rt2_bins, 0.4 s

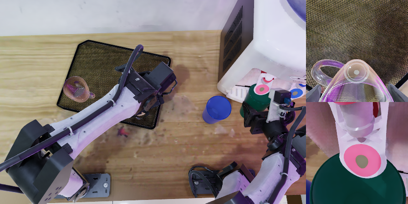R 225 -328 103, 87 13 -48, 10 -99 -8, 69. L 249 35 68, 23 10 -97, 37 -93 -1, 91. Camera 32 -7 808, 28 -1 -96, -3 -100 0

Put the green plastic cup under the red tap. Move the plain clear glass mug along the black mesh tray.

0 145 130 118 126 96 138 178 128 128 128 128 128 128 1
